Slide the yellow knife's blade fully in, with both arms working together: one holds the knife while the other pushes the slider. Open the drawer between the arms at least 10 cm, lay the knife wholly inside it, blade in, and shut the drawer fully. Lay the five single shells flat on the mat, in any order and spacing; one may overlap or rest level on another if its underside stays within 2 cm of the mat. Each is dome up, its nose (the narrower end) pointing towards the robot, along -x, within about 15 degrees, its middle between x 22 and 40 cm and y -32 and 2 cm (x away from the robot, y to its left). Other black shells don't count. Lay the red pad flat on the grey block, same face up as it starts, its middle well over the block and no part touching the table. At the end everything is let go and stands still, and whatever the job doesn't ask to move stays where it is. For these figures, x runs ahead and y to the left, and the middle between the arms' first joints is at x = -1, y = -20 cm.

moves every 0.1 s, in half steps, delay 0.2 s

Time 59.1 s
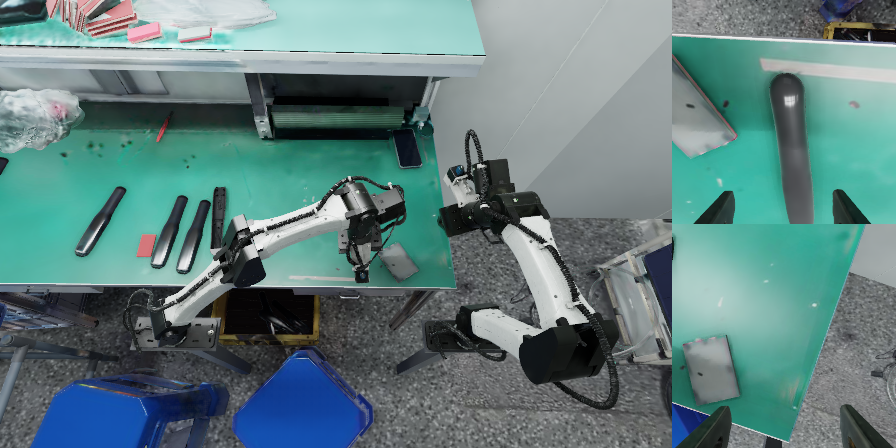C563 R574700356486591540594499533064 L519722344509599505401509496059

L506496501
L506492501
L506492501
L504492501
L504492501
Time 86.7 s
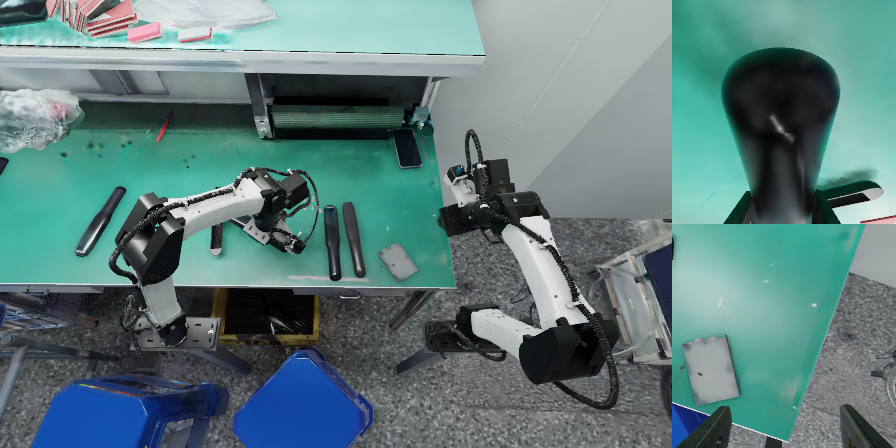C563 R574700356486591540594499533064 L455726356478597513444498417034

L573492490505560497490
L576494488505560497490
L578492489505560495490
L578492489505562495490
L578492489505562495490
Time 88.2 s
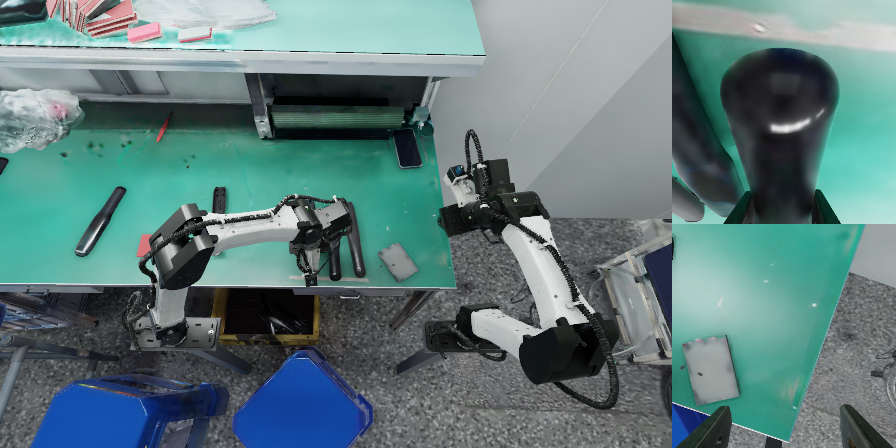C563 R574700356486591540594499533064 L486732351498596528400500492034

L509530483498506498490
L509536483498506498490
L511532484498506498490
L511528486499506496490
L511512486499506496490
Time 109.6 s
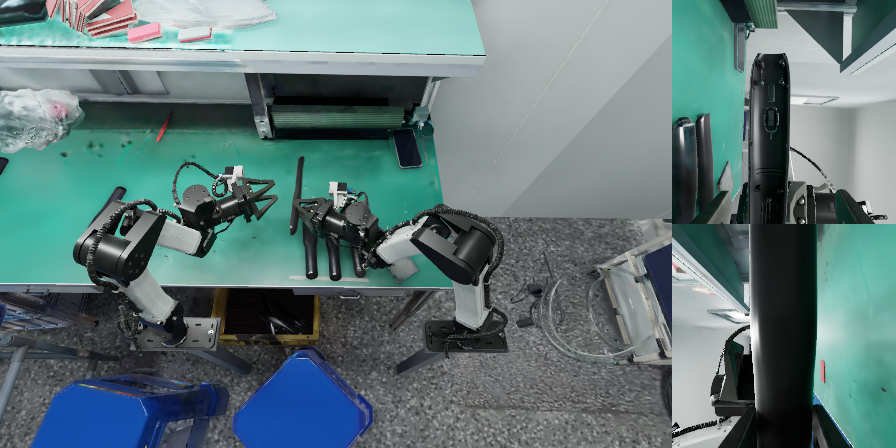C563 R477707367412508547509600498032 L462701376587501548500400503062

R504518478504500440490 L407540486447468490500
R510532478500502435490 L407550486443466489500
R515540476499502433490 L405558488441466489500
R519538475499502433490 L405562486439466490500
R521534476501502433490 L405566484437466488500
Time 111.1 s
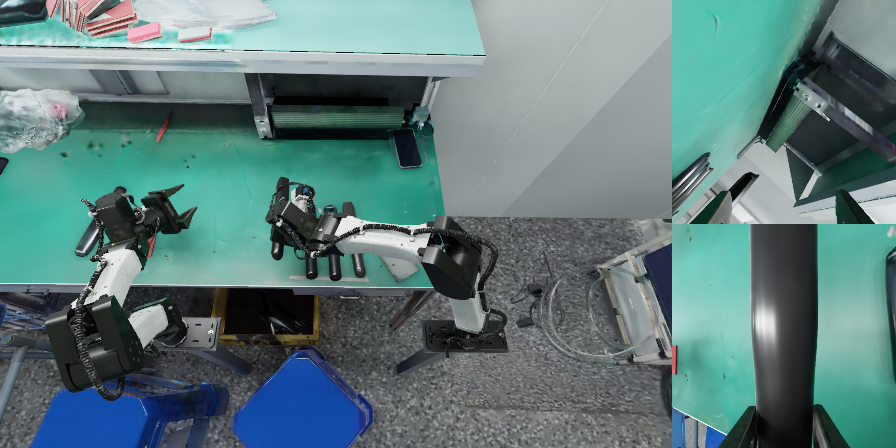C563 R467716355455576547586550502032 L406706373542539582464424555062

R561556471498504418490 L420558472448468484500
R565554472498504416490 L420560472448468484500
R572552477497504432490 L418556472448468484500
R578550485496506446490 L418552472450466484500
R581544491497506461490 L418554470450466482500
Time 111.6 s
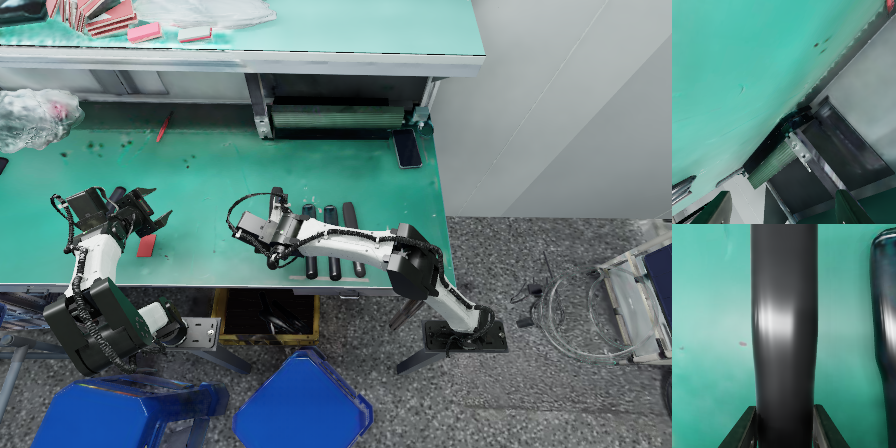C563 R463722351480586548598520504032 L388710371527556578448440561062

R566540497498506469490 L421556468450466482500
R559548499499506473490 L421556468449466480500
R553550500499506475490 L421556466449464480500
R551554500498506477490 L421556464449462480500
R545552501500506480490 L424558461449460478500
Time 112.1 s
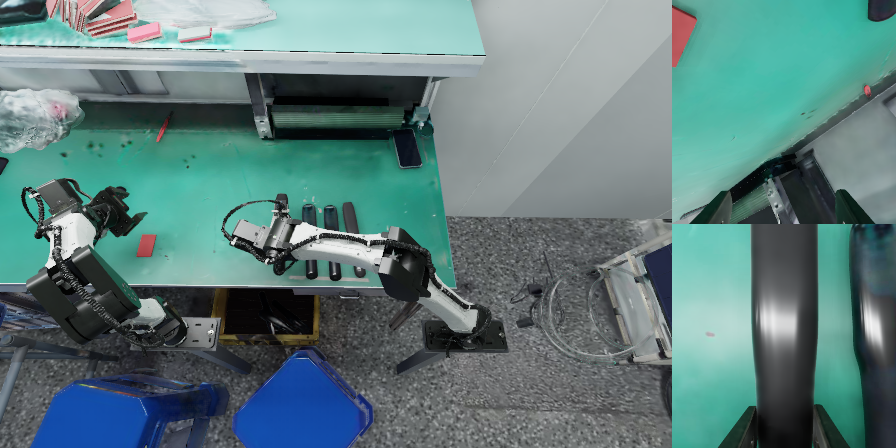C563 R468727349491588547600509504032 L368714370513574566432458560062

R545562501500506482490 L424560459449458478500
R542572502500506482490 L424560459450458476500
R542570502500506482490 L427560457450456476500
R540560502500506482490 L427562455448456476500
R540544502500506482490 L430562454448456476500
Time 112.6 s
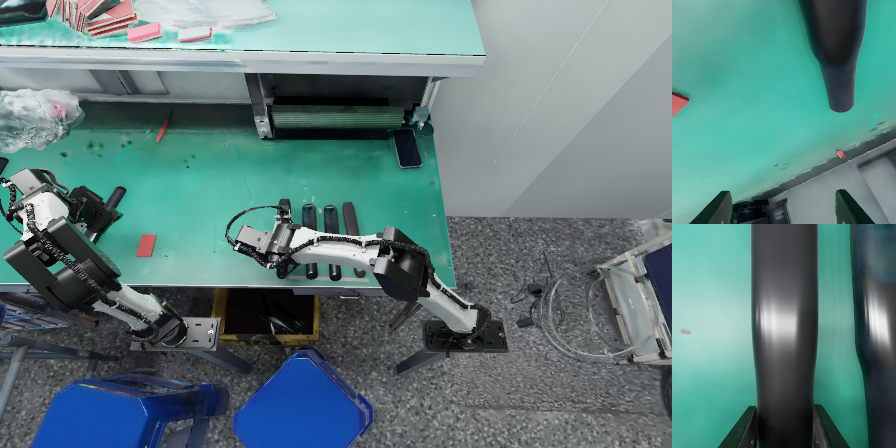C563 R468734349491588547600508504032 L352718369504585552420471553062

R542532502499506484490 L432564450448454474500
R544526503500506482490 L437564447448454474500
R547526501500506482490 L440564443448454474500
R547526499500504482514 L470556447458466475500
R547526499500504482513 L498550449468476477500
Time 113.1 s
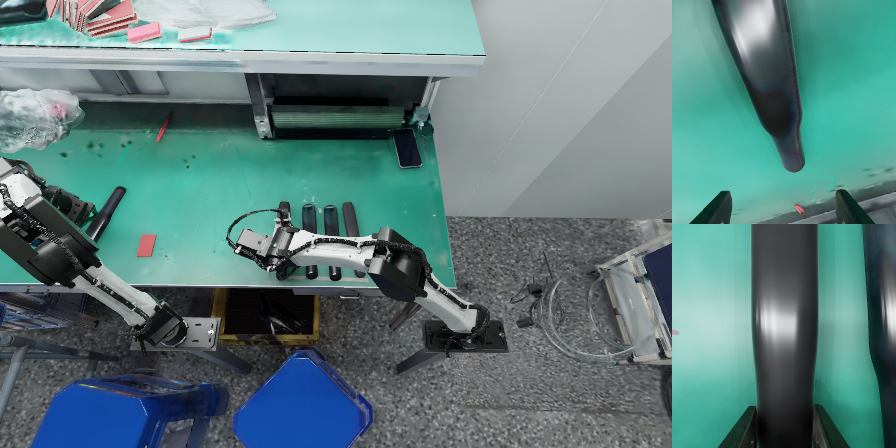C563 R467737349491588547600508504032 L333722368498594534409484538062

R541520498499504484510 L522546451474484477500
R527506499500504488500 L523542458478486477500
R520502500500502490500 L519540463481488480500
R518502500498502491500 L519540467483488480500
R513484498497500493500 L516536471485490483500
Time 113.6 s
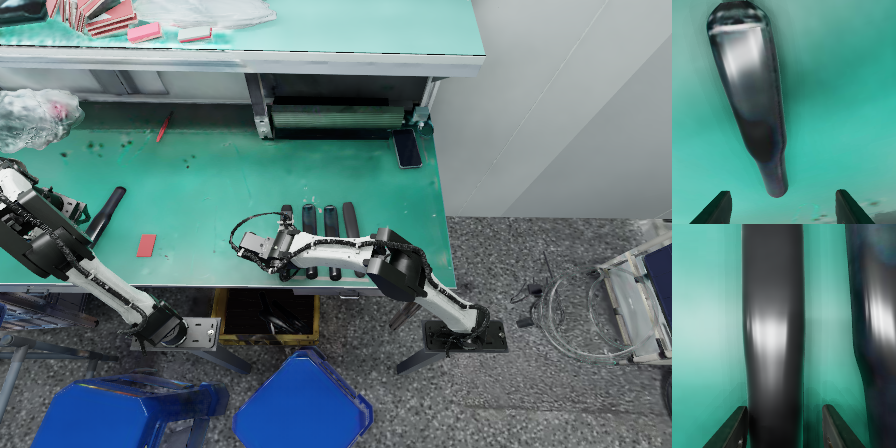C563 R471740349495588547600504502044 L329724366498597525405490531062

R511466498 L514524478490494488500
R506440499 L511512488493496493500
R500422502 L505504495
R493424503 L505502497
R491422504501500506512
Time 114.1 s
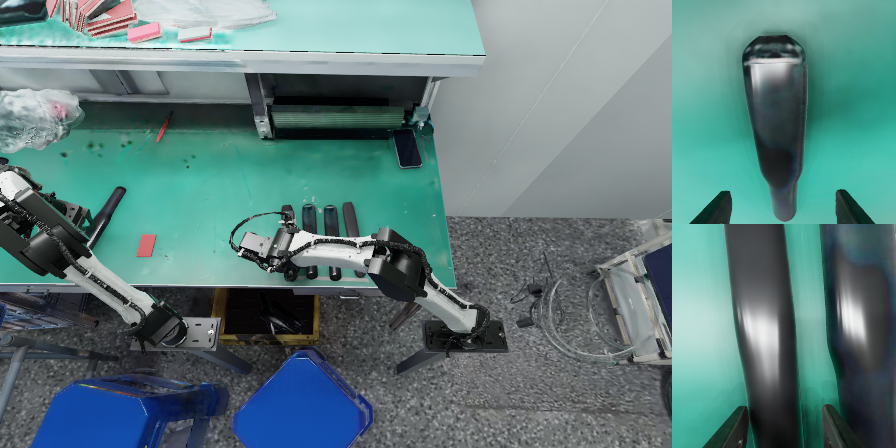C563 R474738348501589546600498502044 L331728362504598518404499526062

R493426503503500507512
R491424504502500509507
R491432502502500509500
R491434502502500511500
R489436504502500511500
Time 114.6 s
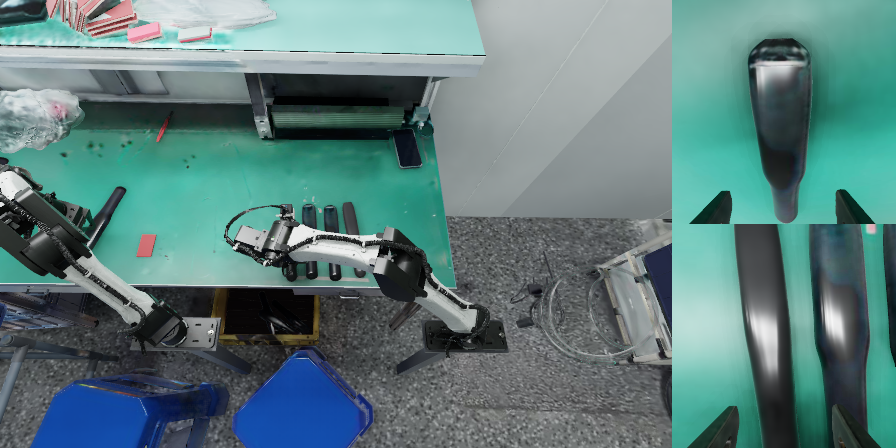C563 R474730348503589546600496502055 L331728362504598518403500526062

R489438504502500511500
R487436504504500513500
R487440504502500513500
R489446504502500511500
R487448504502500513500
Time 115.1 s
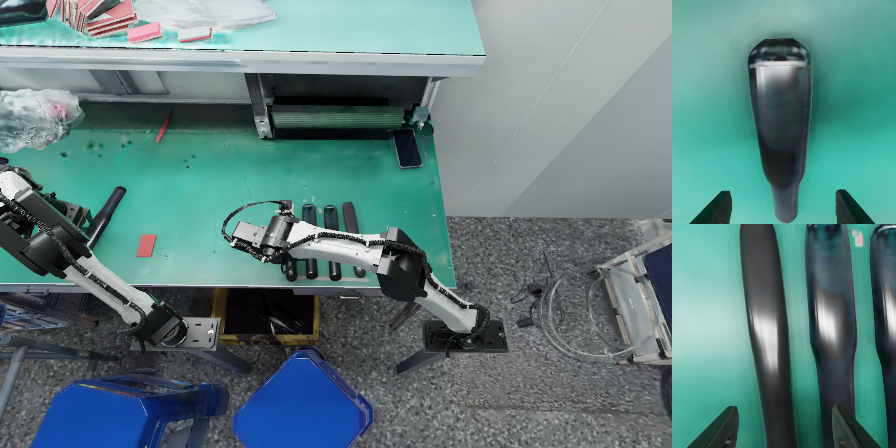C563 R475726348504589546600495502055 L331728362504598518403500526062

R487458504502500513500
R489464502502500511500
R489464504502500513500
R487464504502500513500
R487464504502500513500
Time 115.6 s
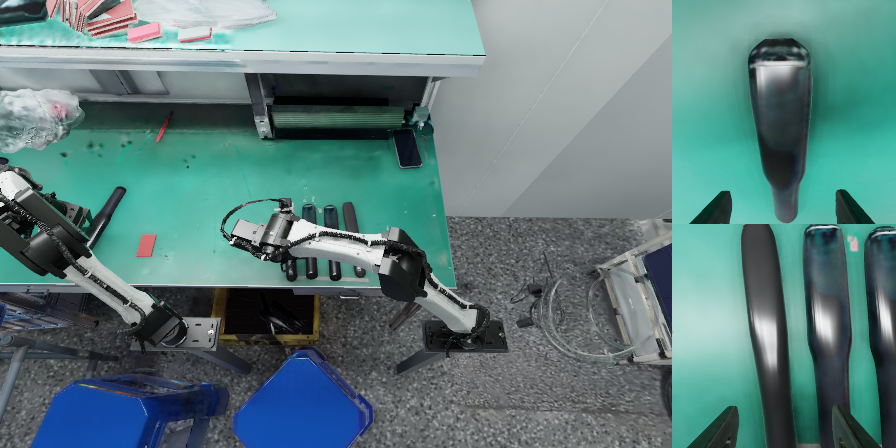C563 R474723348503589546600495502055 L331728362504598518403500526062

R487466504502500511500
R491470502502500511500
R494478501501500506500
R498490500
hold
R502510498
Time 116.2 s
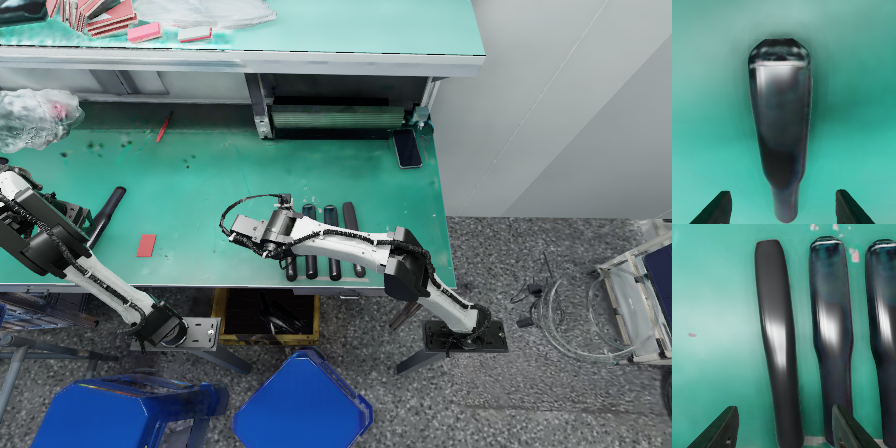C563 R473718349499588547600500502055 L331728362504598518403500526062

R502510498
R502510500
R502510498
R502510498
R500510498
R502510498
R502510498
R500510498 L500520502
R500508498 L500536500502498502500
R502508500 L498546502
R500508500 L491538506503498505500
R500508500 L483530513505498507500
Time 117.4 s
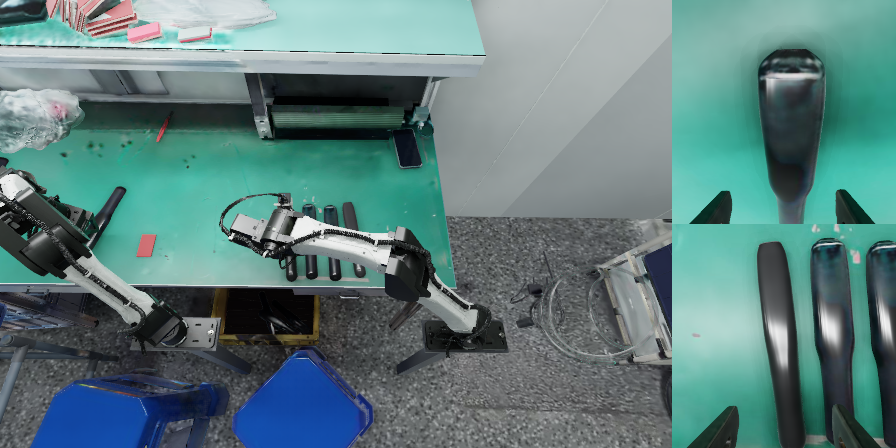C563 R473718349498588547600501502055 L333732360506598516403502526062

R500508500 L483524515505498507500
R500506500 L486524511503498505500
R500506500 L488522510
R500506500 L488518508
R500506500 L490518508
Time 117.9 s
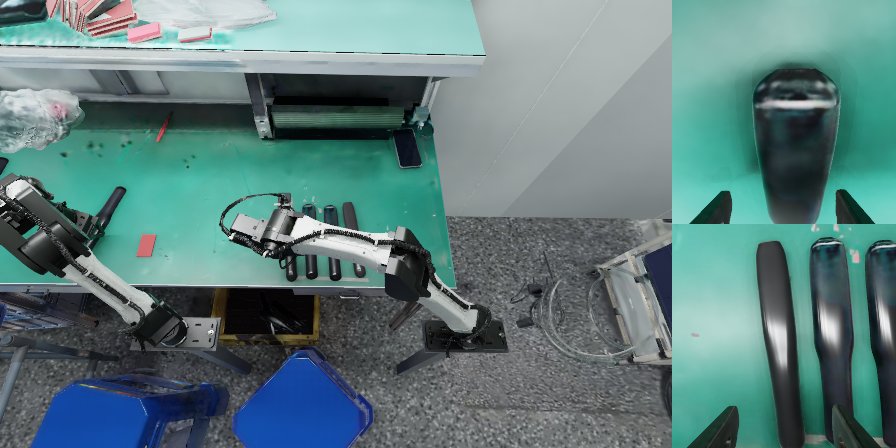C563 R473718349499588547600501502055 L333737360506598517403501526062

R500506500 L490518508
R500506500 L490518508
L490512508
L490508508
L490504508
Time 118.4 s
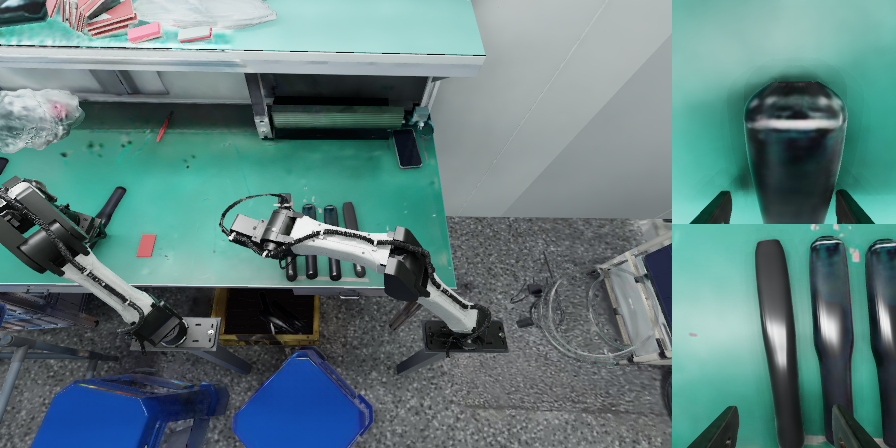C563 R473718349499588547600500502055 L332740360506598517403501526062

L493504507
L493504507
L493504507
L493504505
L495502503
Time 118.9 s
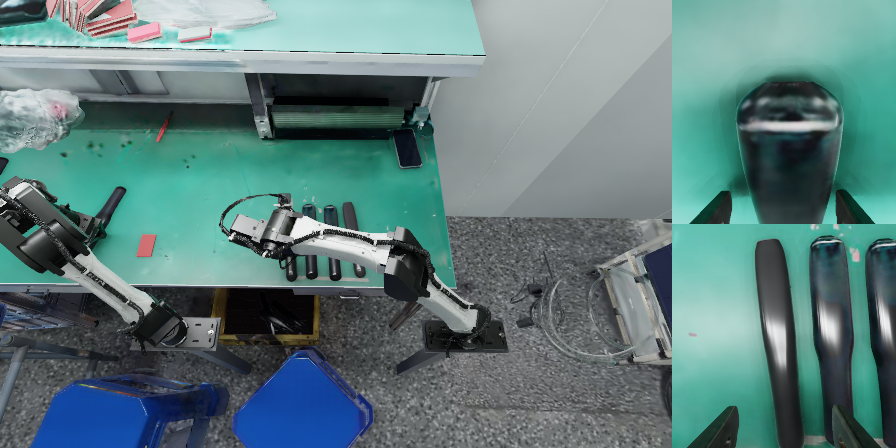C563 R473718349499588547600500502055 L332741361505598517403500526062

hold
hold
hold
R524492503500498502500 L498500500502498500460
R548484503500494500500 L498500502502500500460
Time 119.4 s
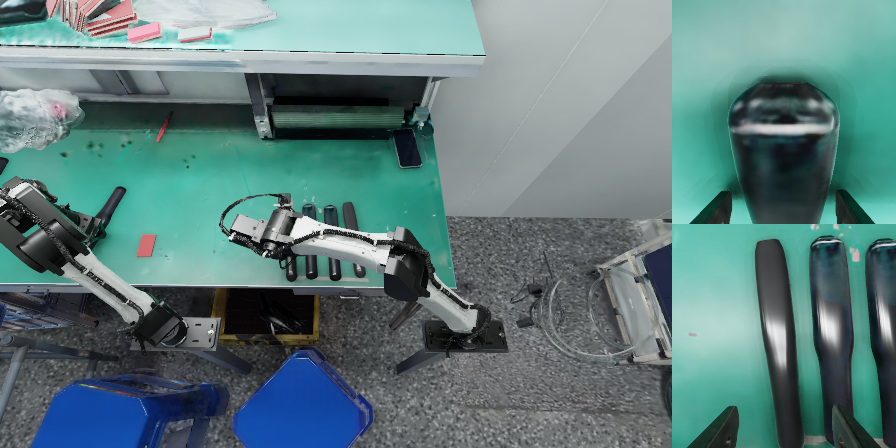C563 R473718349499588547600500502055 L331741361504598518403500525062

R568466507499492504500 L500482500500500500477
R562422514503490515500 L502464500500500500478
R554400517508488524500 L502436498500500500478
R554406515508486522500 L502410498500500500478
R557426509505484515500 L524412501500516500490
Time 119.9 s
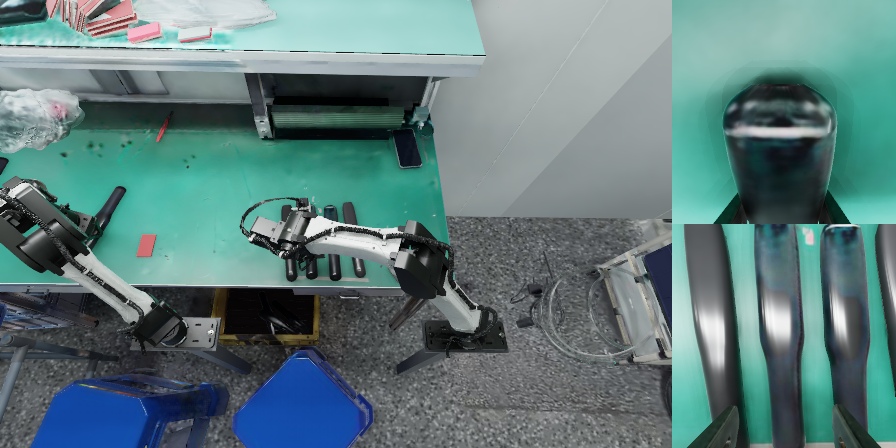C563 R488721349505590544600494502055 L331741361504598518403500525042

R559438510504484513500 L553422498500532500490
R562442508504484511505 L580436495500546500490
R564440508504484513505 L594444498500556500490
R564438508506484513506 L599454493498560498490
R564440508506482513500 L595458492500562498490
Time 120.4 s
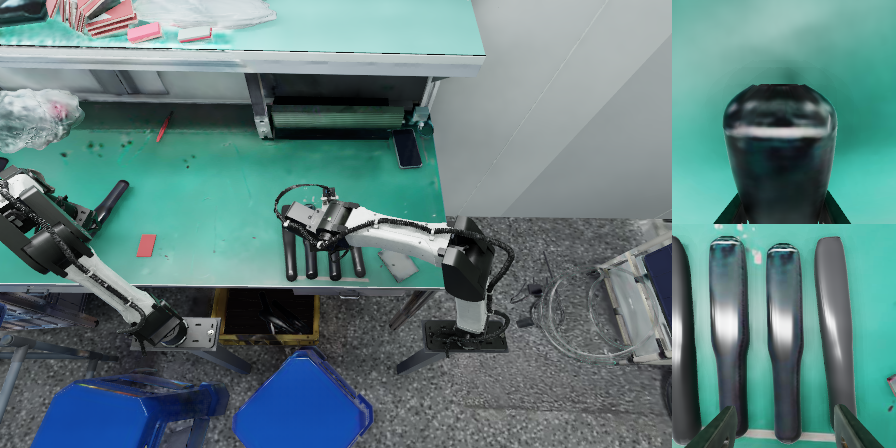C563 R505714350502590543600495507060 L338732363506598517408499539042

R566444509506482511500 L593458492500562498490
R566448507506482511500 L593458492500562498490
R566450507506482509500 L593456494502562498490
R568452507504482509500 L594460490502562498490
R568454507504480509500 L594462488500562498490
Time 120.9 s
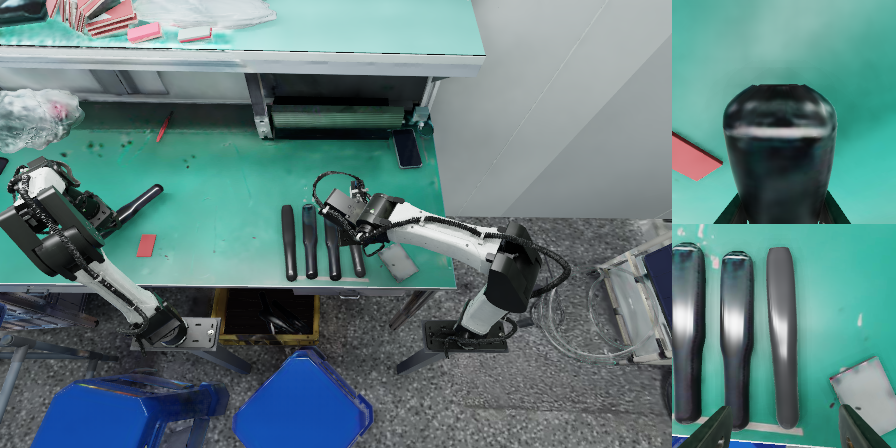C563 R519709352499591542599496511063 L352730364510599513425499566042

R568458505504480509500 L594462488500562498490
R569462503506480509500 L592464489500562498490
R569464501507478507500 L592466487501562496490
R569466503507478507500 L591466485501560496490
R569466503507478507500 L591468485501560496490
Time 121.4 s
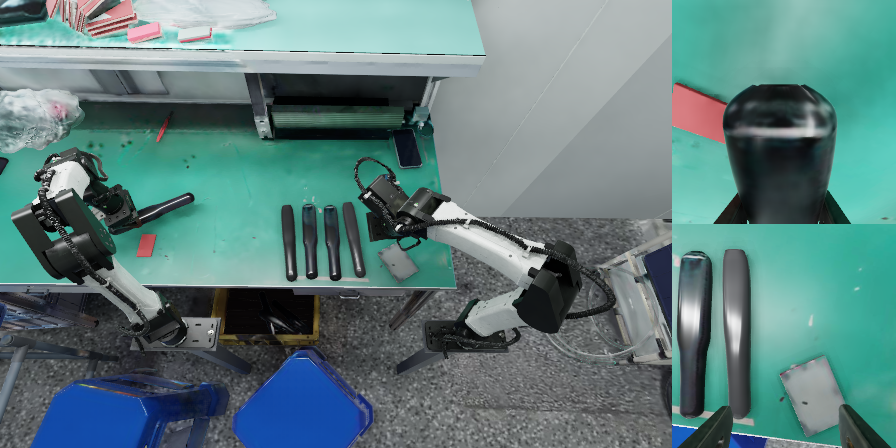C563 R536705353496591541599497516063 L368727366514599509453498588042

R569470503505478507500 L591468483501560496490
R569472499505476505500 L589470483499560496490
R570476497506474503500 L587472482498560498490
R571478493506474503500 L587474482498560498490
R569480493504472503500 L585474480498560498490
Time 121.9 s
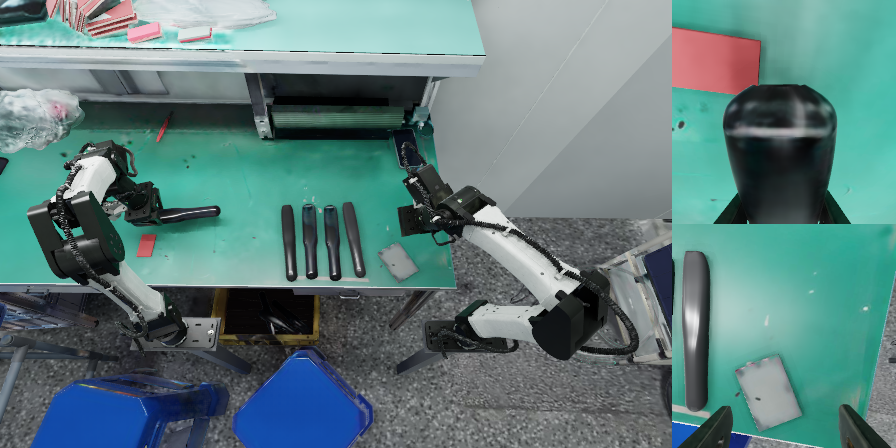C563 R554703356493591541598499519063 L385726367516599504487499599042

R569480493504472503500 L583474480498558498490
R564482494506472503500 L580476479498558498490
R560484493506470503500 L577476480500558498490
R530484492507472503500 L577478482500558498490
R502482490507474503500 L576480484498558500490
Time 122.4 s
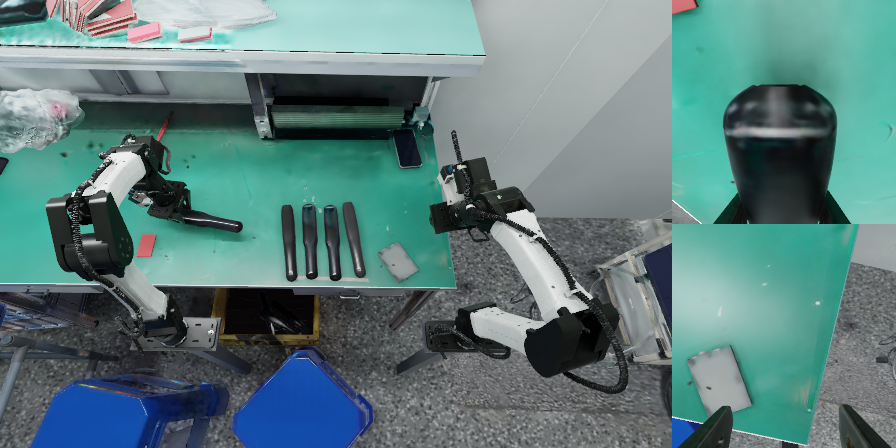C563 R572702357492592539597499523063 L402726368517599497523499597042

R483482491509478504500 L574482484498558500490
R482480490509482504500 L574484488498558500490
R483480493509486504500 L571488493498558500490
R485480493509488504500 L572490496496560499490
R487484495507492503500 L572492496496560501490
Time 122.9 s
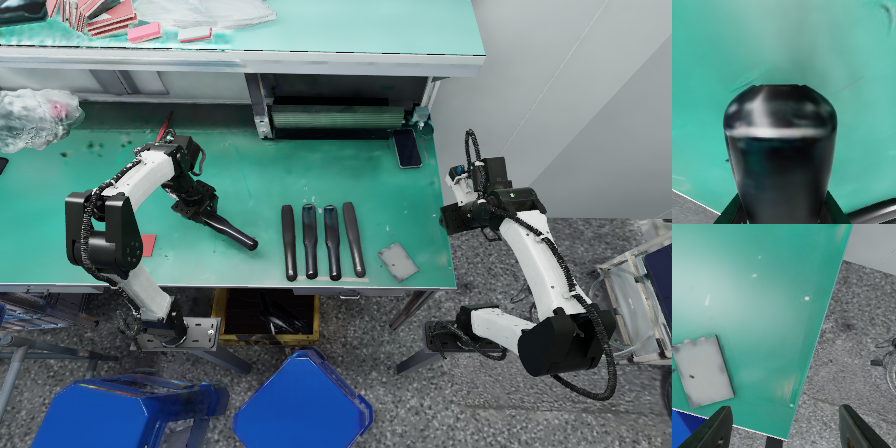C563 R576702357490592537596499529063 L418726367515599493555498583042

R490492498506494503500 L570492495496560501490
R494498499 L569492493498558502490
L569492493496558499490
L568492495496558499490
L568494495496560501490
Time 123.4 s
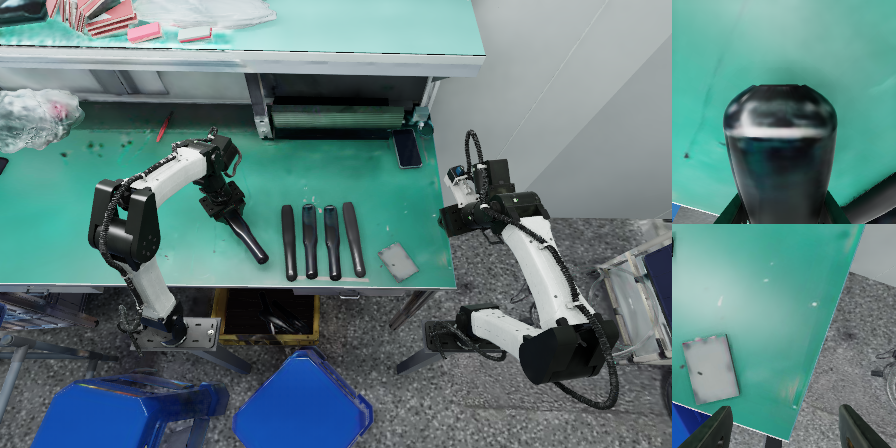C563 R574700356486591540594499534063 L435729368510599488583498556042

L568494495496560501490
L567494493496560501490
L567494493496560501490
R501498504 L563494492495560503490
R501498504 L539498489495544503490
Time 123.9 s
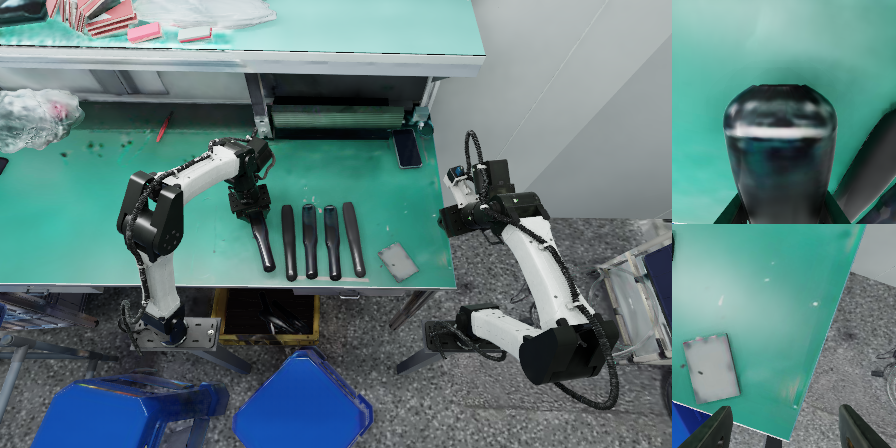C563 R574700356486591540594499534063 L450731369506599486596498527042

R501498504 L514502489495528503490
L494504487493514503490
L489508492495508503490
L489516492494506501490
L491522492496506501490
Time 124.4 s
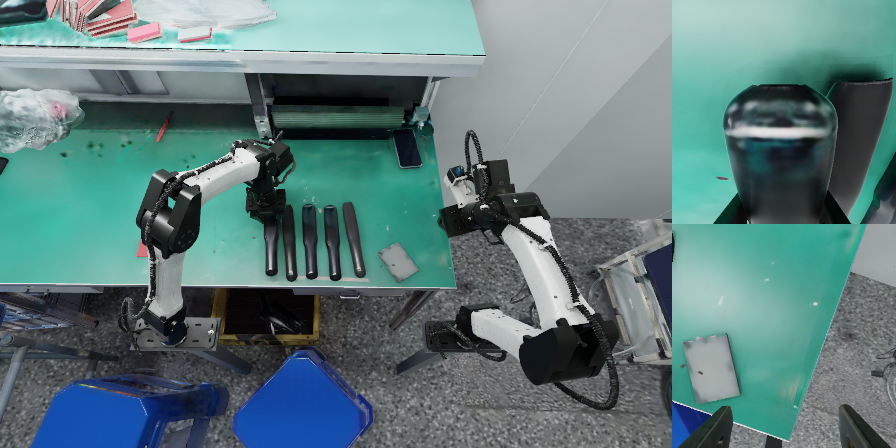C563 R574700356486591540594499534063 L458733369503599485600498507042

L493532495496506501490
L496538499498506500490
L498534500
L498528502
L500514502
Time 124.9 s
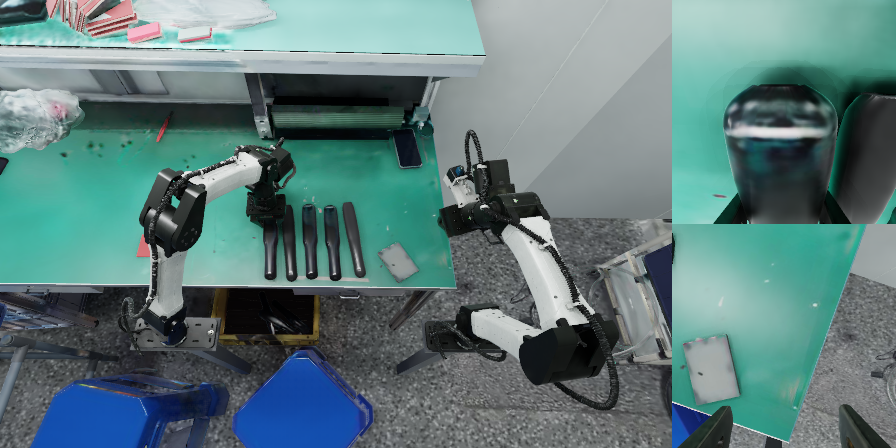C563 R574700356486590540594499534063 L457739368501599483600500507042

L500506502
L499506504
L500504502
L499504504500506498514
L500504502500504498511
L498504502500504498509
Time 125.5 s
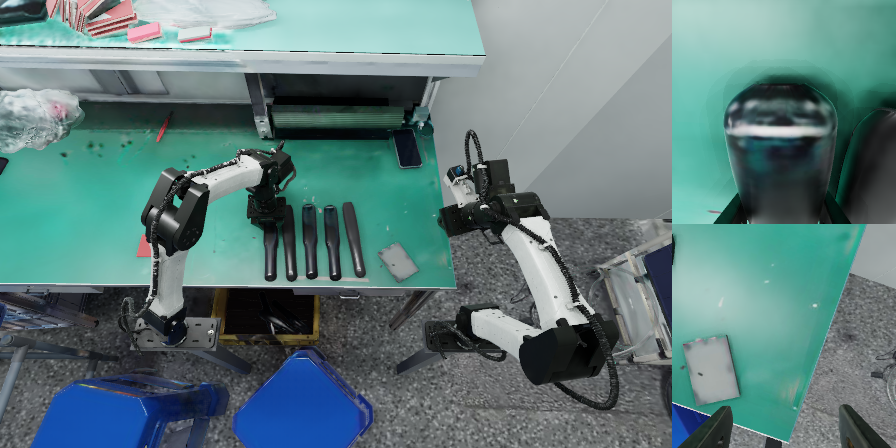C563 R574700356486590540594499534063 L457741368501599483600500506043

hold
L498504498
L498504498
L498486498
L498468498
L498444498
L500428500
L498416498
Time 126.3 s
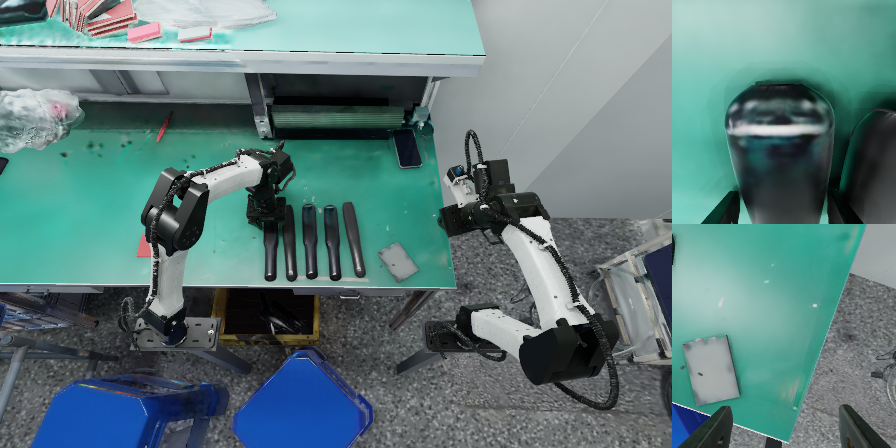C563 R574700356486590540594499534063 L457741368501599483600499504052

L495414493498498500507
L492418486496498501507
L492420486
L492422486
L492426486
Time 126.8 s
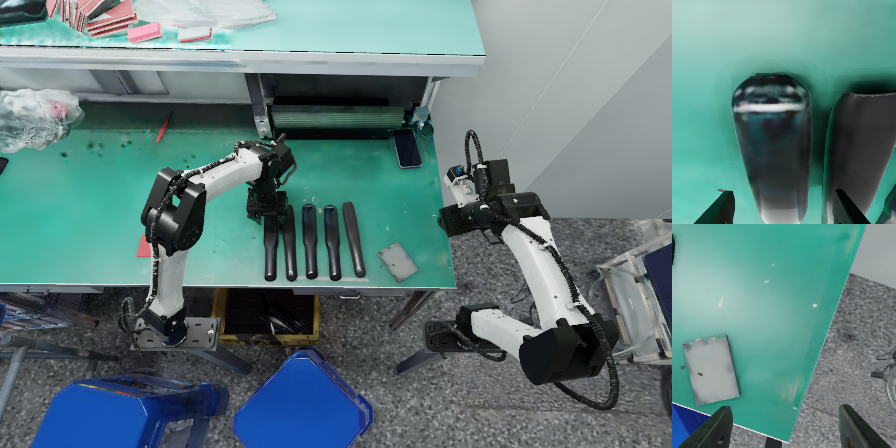C563 R574700356486590540594499534063 L458735369501599483600499503059

L492428486
L492426488
L492426488
L492430488
L492436488
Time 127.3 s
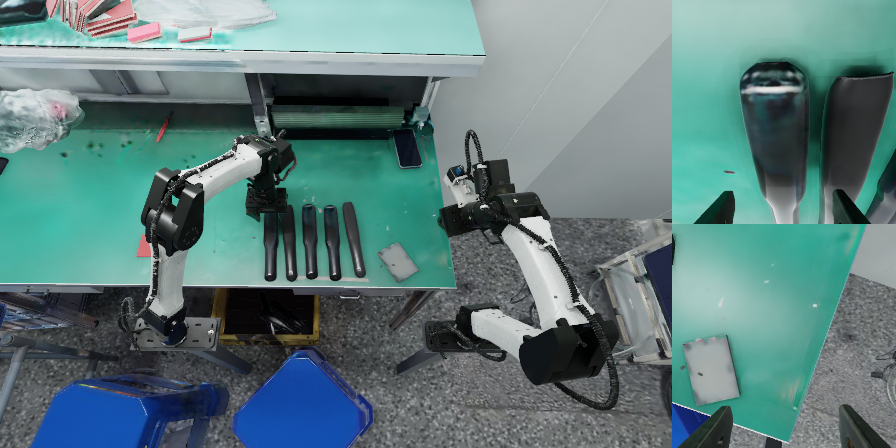C563 R574700356486590540594499534063 L457731369500598482600500503059

L492440488
L494440489
L494440491
L494440491
L496448491
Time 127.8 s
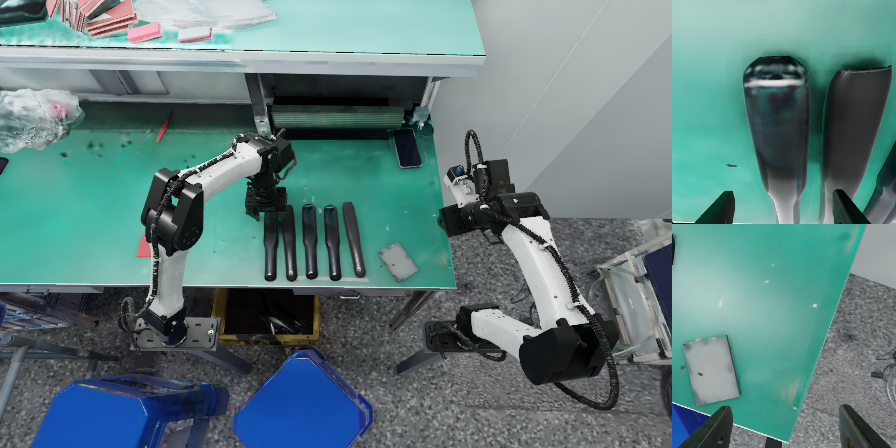C563 R574700356486590540594499534063 L457730369500598481600501503059

L494466491
L494488491
L495504493
L496508497
L500508500
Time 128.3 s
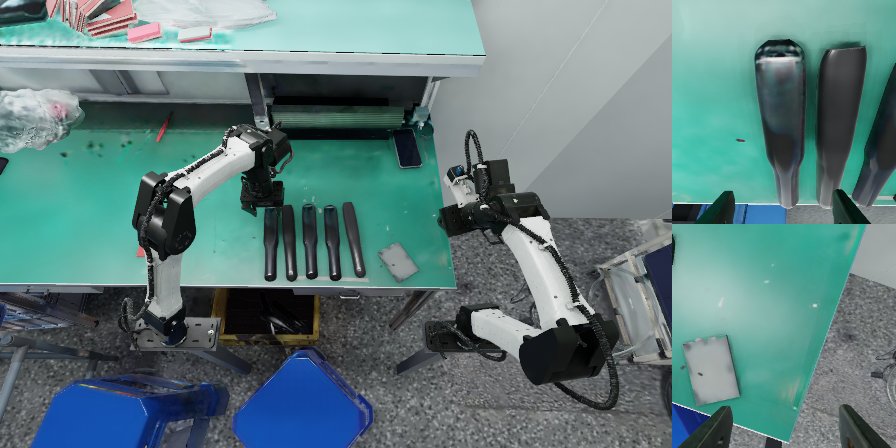C563 R574700356486590540594499534063 L457722368502599484600499503059

L502508502
L502508500
L502508500
L502508500
L502508500
L502508500
L502508500
L502508500
L497508504500498498500
L482506511503498496500
L459506521506498491500
L433504532511498484500
L412494542519502475500
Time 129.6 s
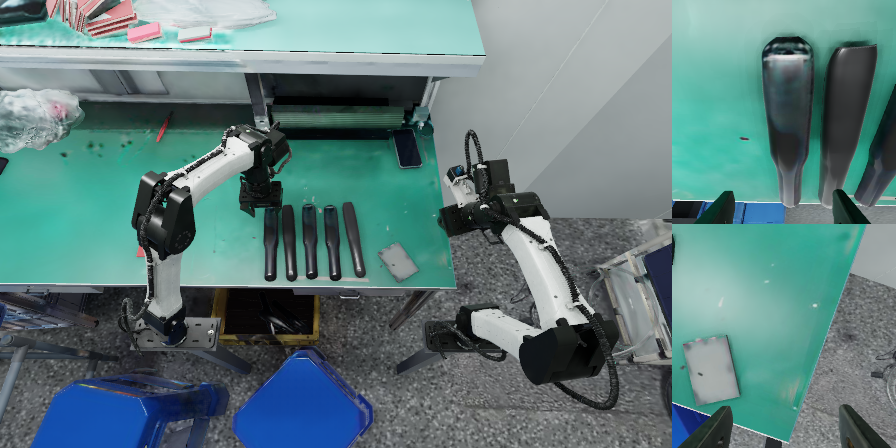C563 R574700356486590540594499534063 L455723368501598482600500505059

L397478549530506469500
L386472549541510467500
L376476541549512469500
L368482531554516474500
L363486522561518481500
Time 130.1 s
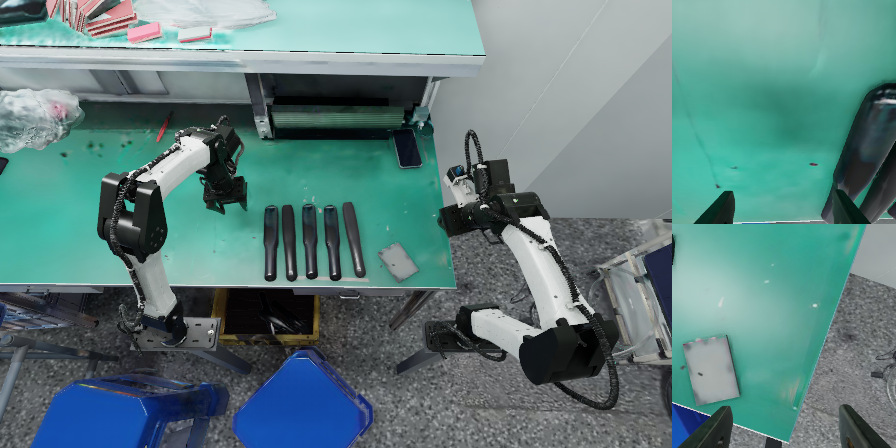C563 R574700356486590540594499534063 L427725373514599491598488515059

L363488514567520489500
L365490502572520498500
L371490493572522506500
L380488489572522516500
L391490485570522526500
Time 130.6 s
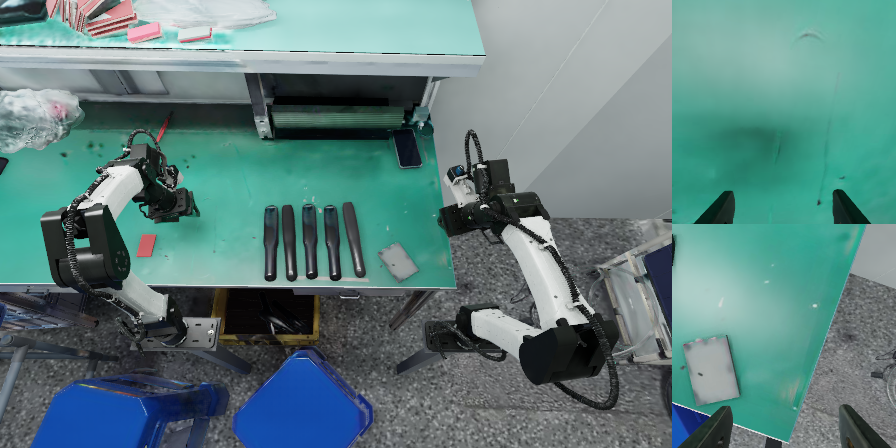C563 R574700356486590541594499534063 L399728367521597514596477514059

L402490481565522531500
L414488481560522536500
L427486486554522539500
L443484491547522540500
L455480499540520536500
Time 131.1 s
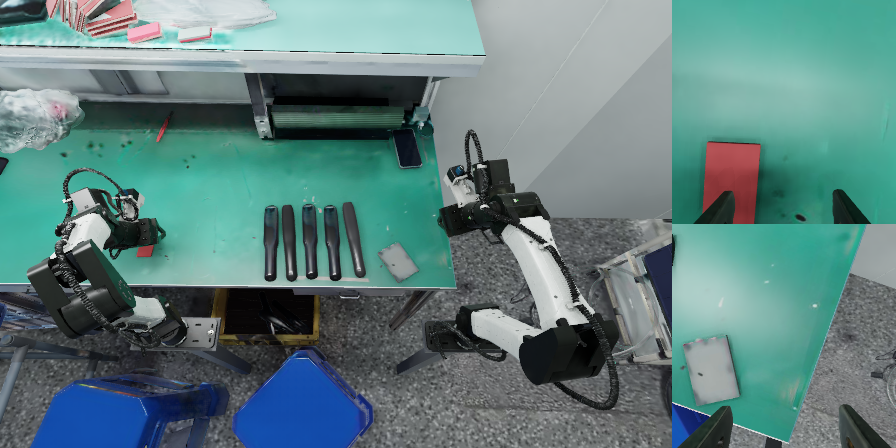C563 R574700356486590541594499534063 L377732354509590542599486509059

L467476512533518529500
L479474522526516523500
L487474526523514519500
L491476525520512514500
L493476523518510512500
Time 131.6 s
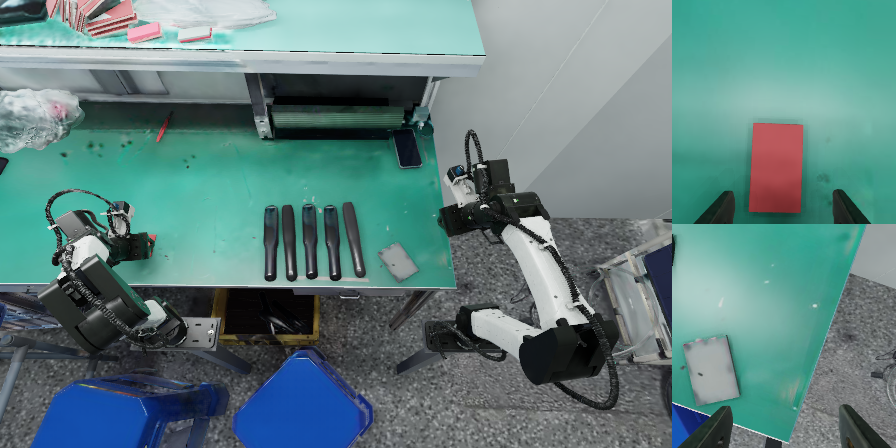C563 R574700356486590541594499534063 L372733350502586550600495504059

L493478523518510512500
L494478521516510511500
L494480519514508511500
L495486513511506508500
L497494507506502503500
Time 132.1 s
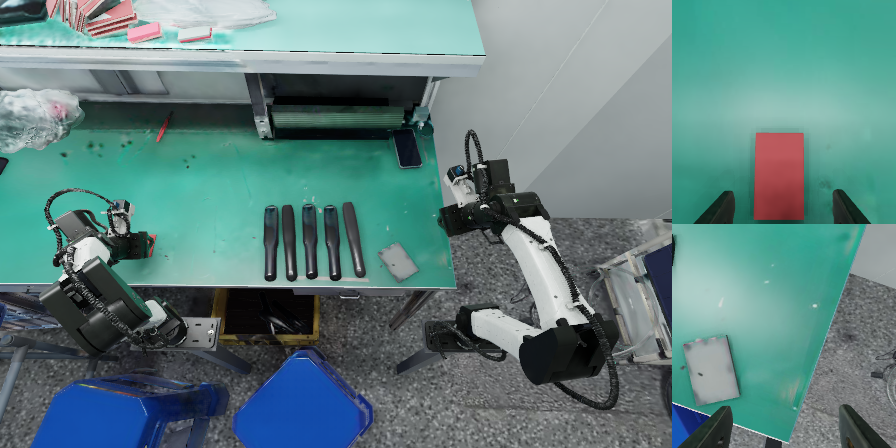C563 R574700356486590541594499534063 L371731352501584554600498501059

hold
hold
hold
hold
L500520498
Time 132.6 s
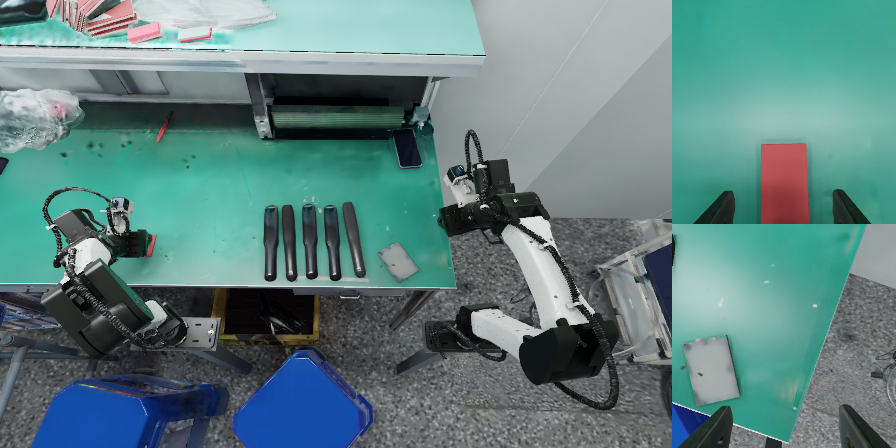C563 R574700356486590541594499534063 L371730354500582558600501499059

L500536498
L500546498
L498540500
L493528505
L493522505
L495524503
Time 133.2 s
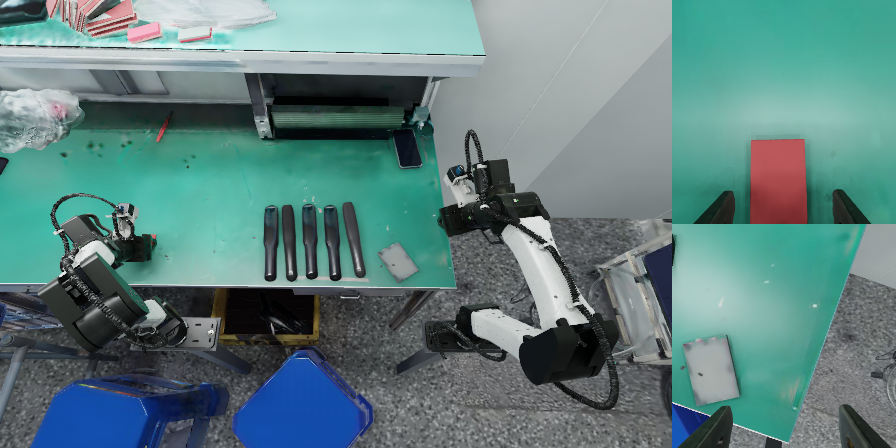C563 R574700356486590541594499534063 L372736353501582557600500499059

L498524502
L498520502
L498520502
L498522500
L498522498
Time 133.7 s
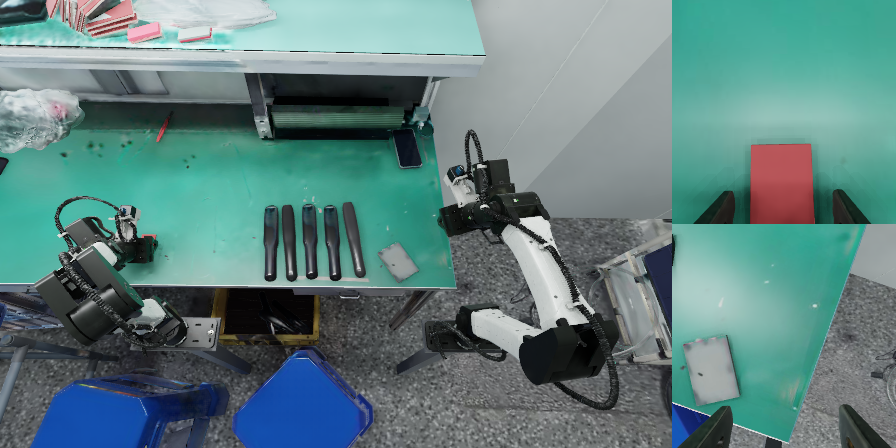C563 R574700356486590541594499534063 L371739353500582558600501499059

L500516500
L498510500
L501510496
L503510496
L503510496
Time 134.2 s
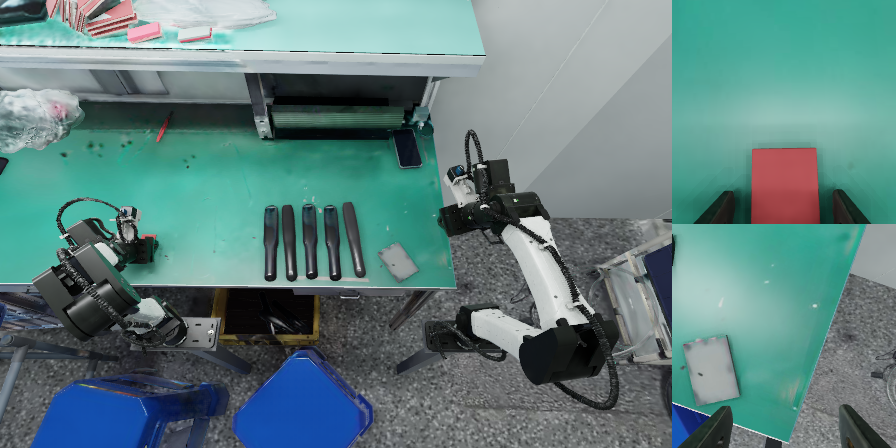C563 R574700356486590541594499534063 L371740354499581558600502499059

L503510494
L503510494
L503510493494498497500
L503510493494498499500
L502508492494498499500
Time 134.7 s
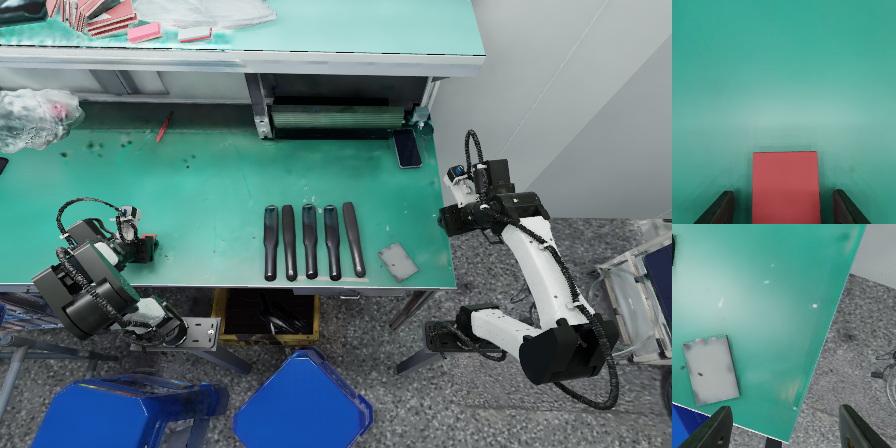C563 R574700356486590541594499534063 L371740355500581559600502498059

L502510490494498499500
L502508490494498499500
L502508490494498499500
R518484503500506500500 L502508492494498499470
R534466505500512500500 L502508492494498499470
R552452506498518500500 L502490490494498499484
R559452499496520501500 L502472490494498501491
R564464494492522500500 L502444492496498501491
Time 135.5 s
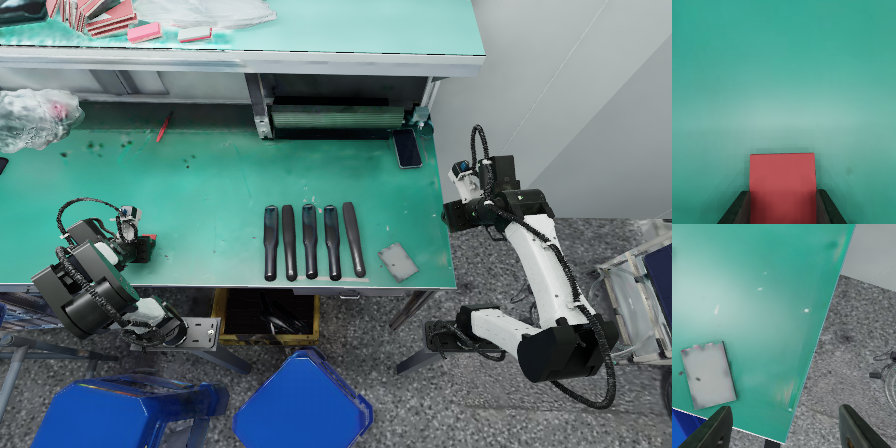C563 R577696358488589544595499530063 L371741355501580560600501498039

R563474490489522502500 L499418494496498501491
R565484490489522502500 L521418516502510502490
R567492493489522504500 L546432534504520501490
R566502495491522504500 L574452541504530499490
R564508496493522505500 L579456544504532499490
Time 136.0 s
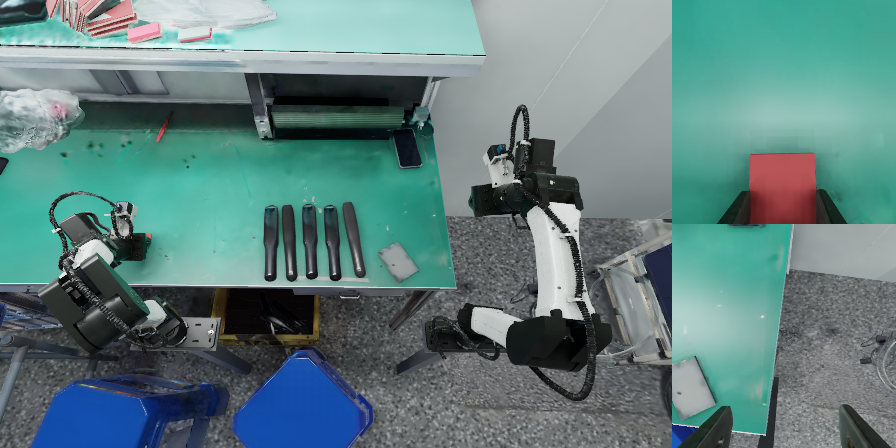C563 R594686361498589546600497509063 L373733354501583556600501495039

R538510495493514505500 L572448549508530502490
R513506494495504505500 L569440554512528502490
R497502495 L571440555512528502490
R495502493 L573444553512526500490
R495502493 L576446549510526500490
